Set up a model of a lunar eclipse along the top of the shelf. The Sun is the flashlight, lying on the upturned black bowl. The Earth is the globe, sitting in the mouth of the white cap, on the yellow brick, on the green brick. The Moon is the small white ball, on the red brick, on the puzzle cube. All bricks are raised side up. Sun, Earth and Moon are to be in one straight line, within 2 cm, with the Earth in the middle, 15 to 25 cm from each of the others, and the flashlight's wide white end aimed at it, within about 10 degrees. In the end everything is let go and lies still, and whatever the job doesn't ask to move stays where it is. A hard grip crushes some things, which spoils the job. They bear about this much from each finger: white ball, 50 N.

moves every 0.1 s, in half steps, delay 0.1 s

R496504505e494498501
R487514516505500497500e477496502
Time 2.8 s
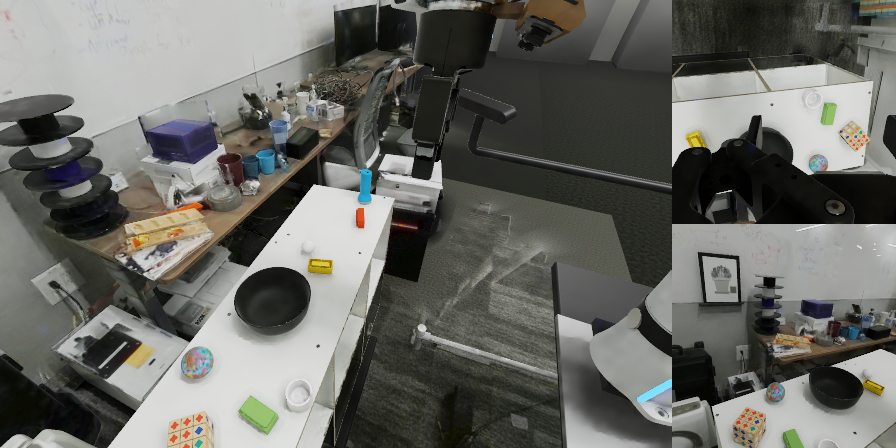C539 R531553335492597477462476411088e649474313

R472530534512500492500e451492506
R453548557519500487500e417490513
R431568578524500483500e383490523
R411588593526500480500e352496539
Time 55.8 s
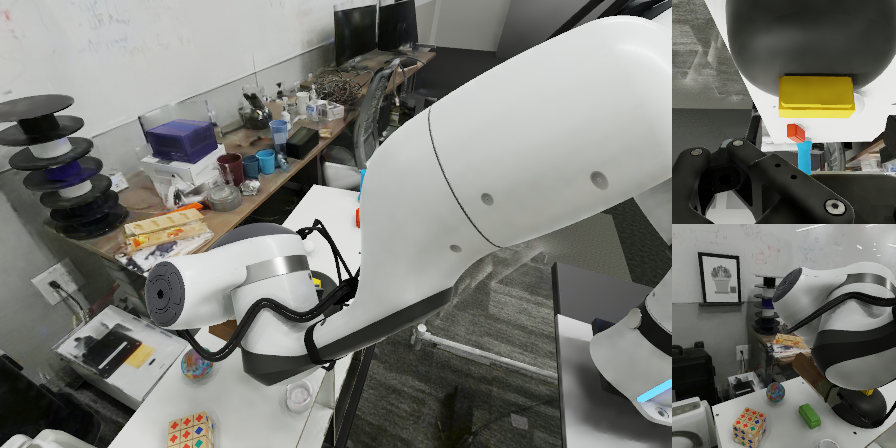C539 R484631359530570564410500543088e564520296

R511544524
R507550529
R504546524
R499538517
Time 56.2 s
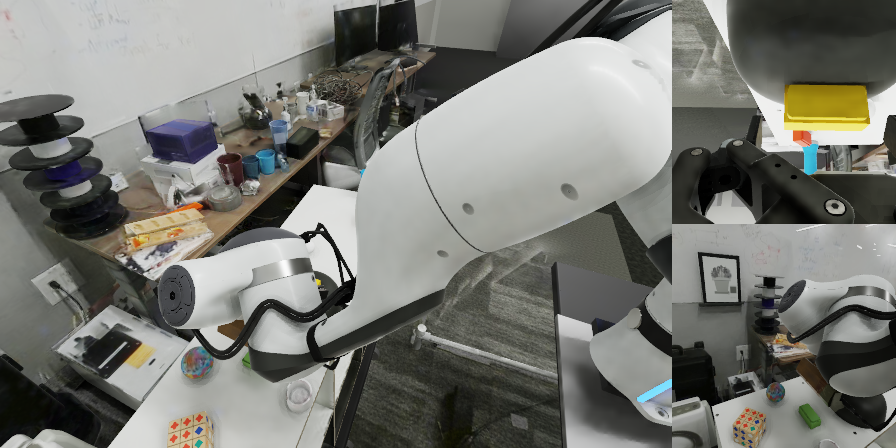C539 R487636363533569564410501545088e563522297

R495524509
R493514502
R492508501
R491506498
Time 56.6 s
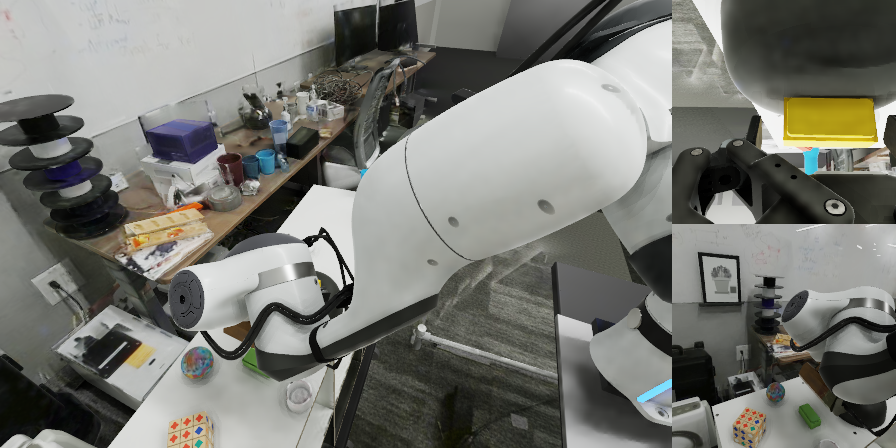C539 R488639364533569564410501545088e562524297

R491506498
R493508499
R494506501497500503484
R497506500497500503484
R500504500497500500478
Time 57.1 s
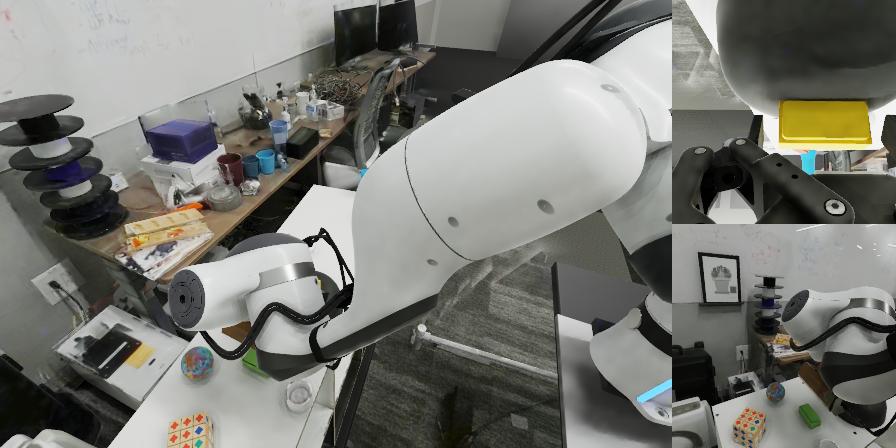C539 R487639364531570564410500544075e562524297

R500504500497500500488
R500502500498500499477
R500500500500500500484
R498478499497500500485
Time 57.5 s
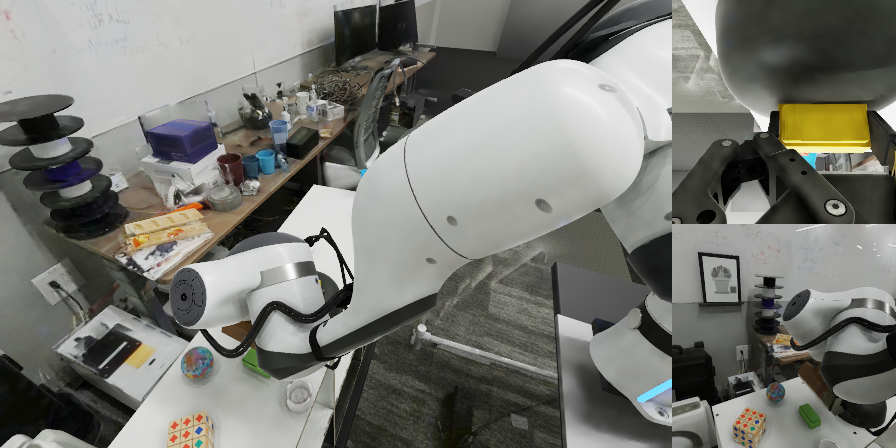C539 R487639364531571564410500544063e562524297

R500454497497500500485
R493444487485500506490
R487438474473498511490
R486444463461498517490
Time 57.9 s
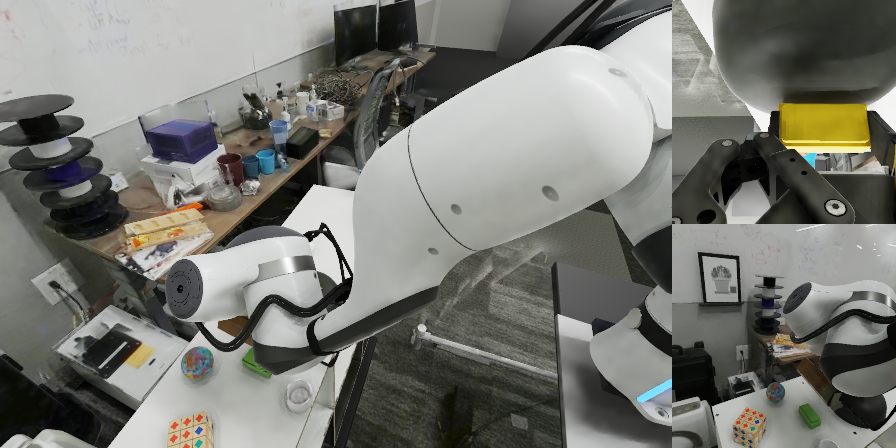C539 R485637363530573562411499545063e563521298

R489452460452498518490
R491460454449496518490
R492464452448496520490
R492470450448496520490
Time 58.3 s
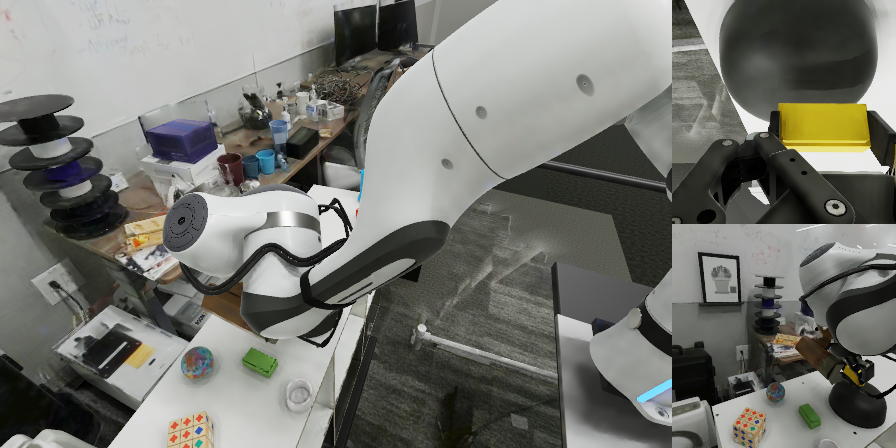C539 R480631358520589542411499546063e567511305

R492472447450496521490
R490476446450494521490
R489482447450494521490
R489486447450494521490
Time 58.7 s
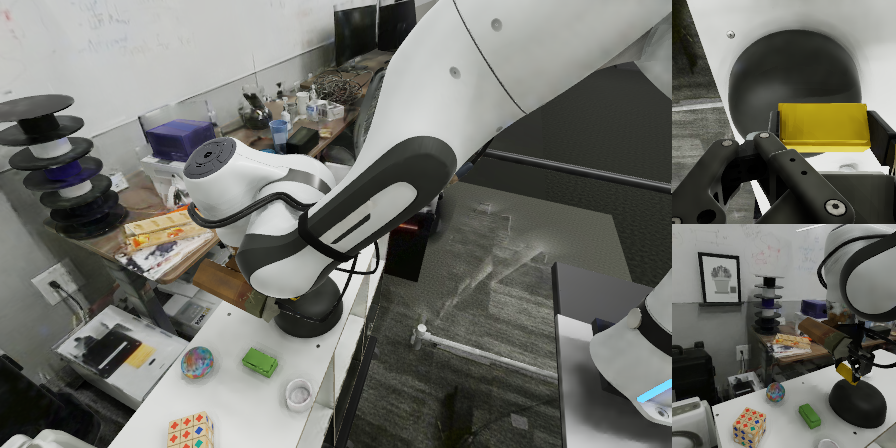C539 R477629352510597521411499546063e570505312

R489490450451494522490
R489500450453494523490
R489510450453494523490
R488520449453492523490
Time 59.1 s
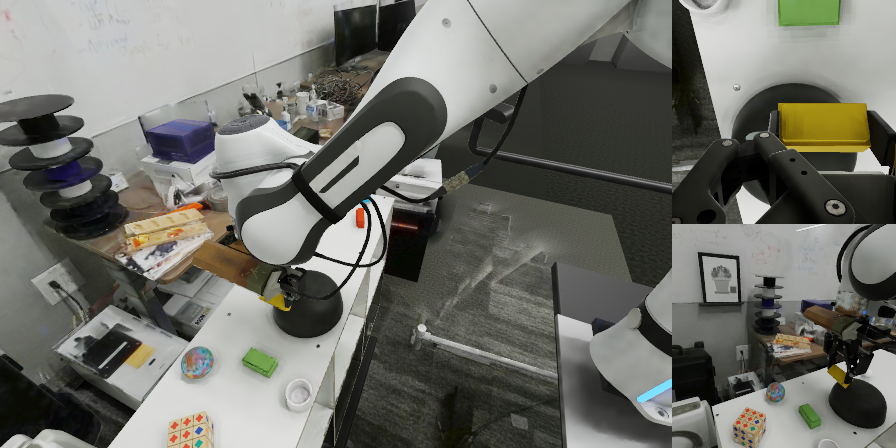C539 R473629345498600496411500546063e572502320

R486528450453492523490
R482534452454494522490
R481540454455494523490
R475546454455494523490
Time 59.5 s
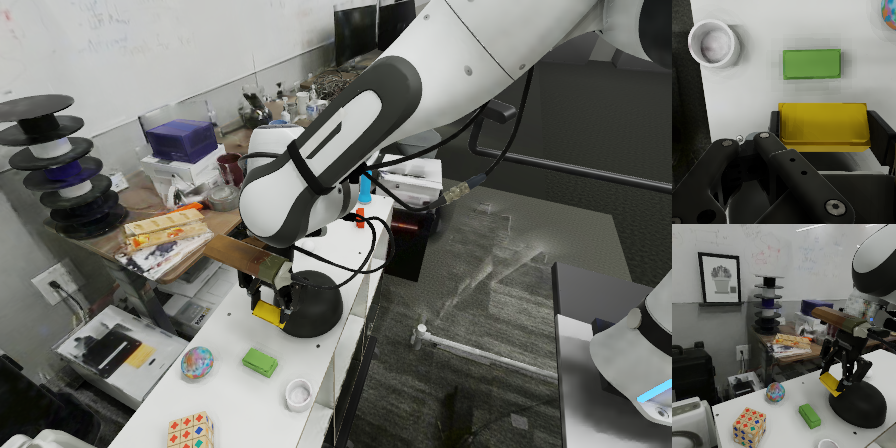C539 R471633338486595471411501546063e572503329

R474546456458494523490
R475536467468494518490
R471528472473496517490
R469522472475496515490
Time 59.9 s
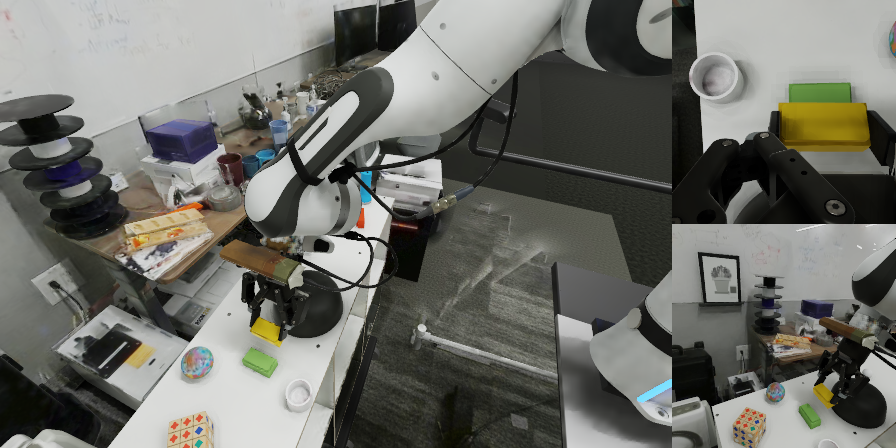C539 R470640333478585453411502545063e571508338

R470518470477494515490
R473516476479494514490
R476514478481494510490
R479510478481494510490
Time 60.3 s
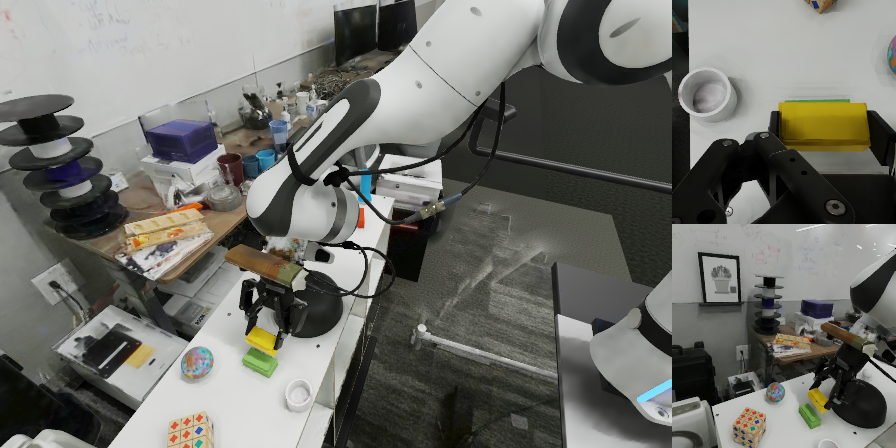C539 R468643330473579446411500545063e570512342

R481508476481494510490
R481508476480494509490
R482506480482494509490
R484502485487494507490
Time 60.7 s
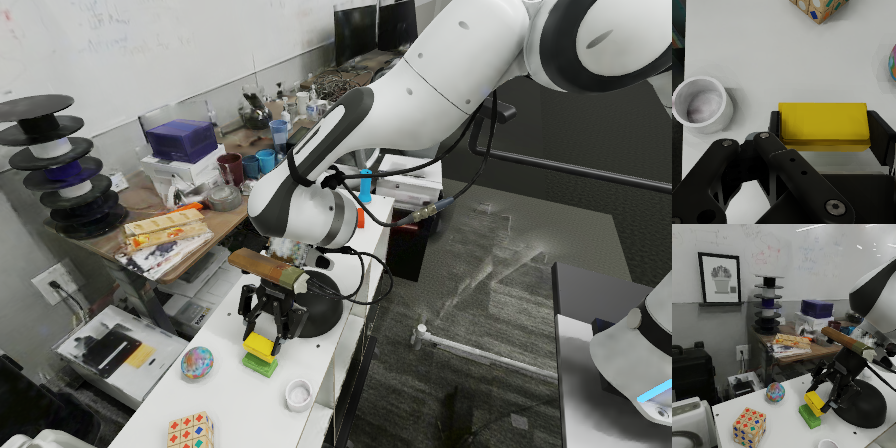C539 R466645328470574440411500545063e569516346

R487498487491494505490
R487494487492494504490
R490492487493494505490
R490494487495494503490
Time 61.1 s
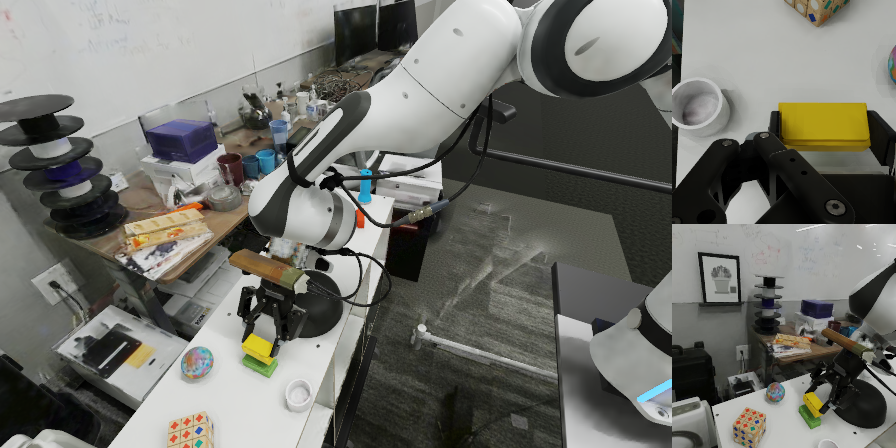C539 R466646328469573439411500545063e568517347

R492496491495496503490
R495500496
hold
hold
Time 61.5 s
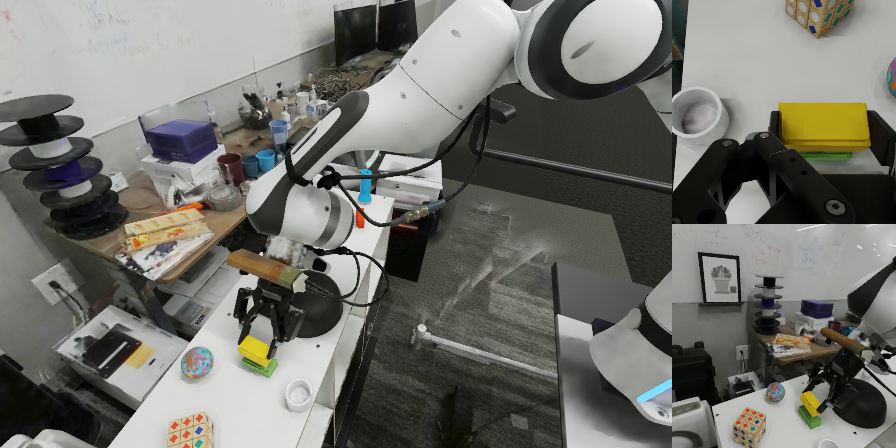C539 R464645327469571436410500543063e568518347

hold
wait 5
R500508500
R499518502
R499526502
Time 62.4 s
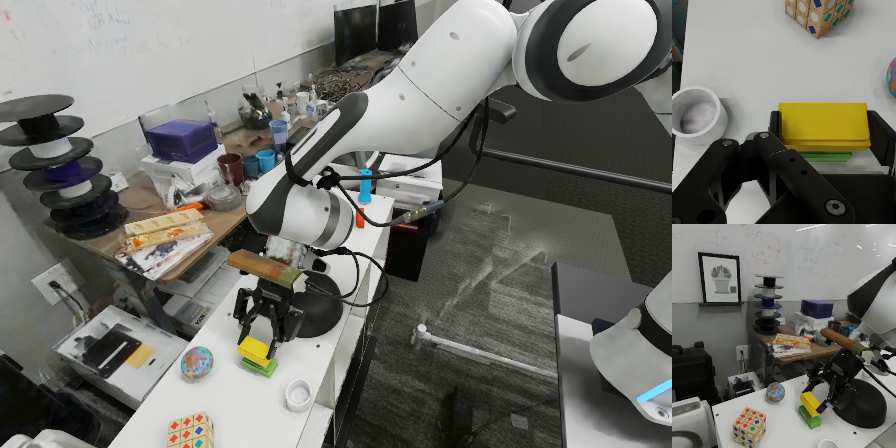C539 R464645327469570436410500543063e568519348

R496534502
R496528502
R495520503
R493512505
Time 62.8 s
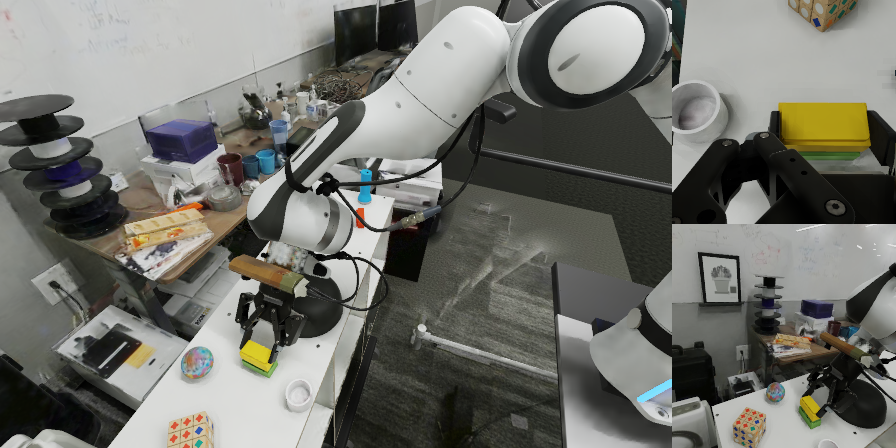C539 R465649326470570435410501543063e567521348

R493506505
R495508503
R496512505
R497514503
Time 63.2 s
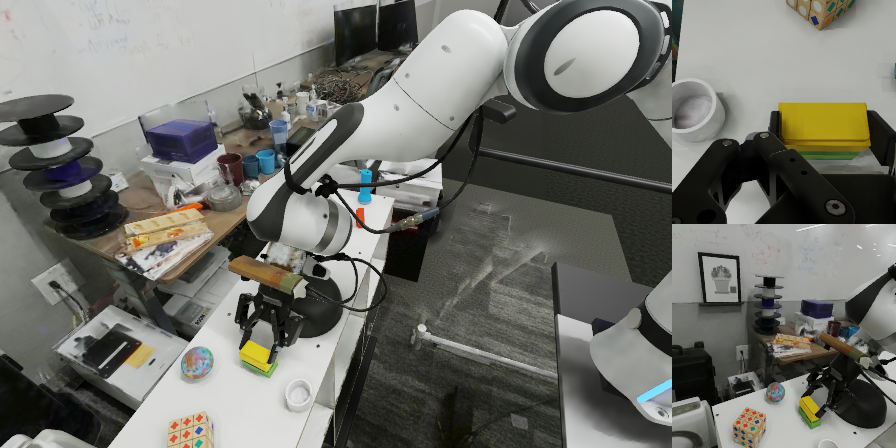C539 R464649326470570435410500543063e567522348

R497512503
R497510503503500500514
R499508502
R500508503504500498525
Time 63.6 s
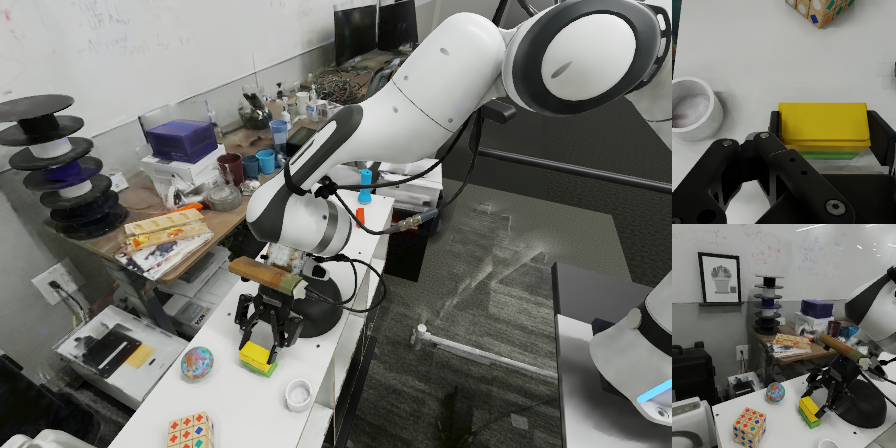C539 R464650327469570435410500543067e566522348

R500508503504500498516
R510488513504500498508
R521466522
R532444534
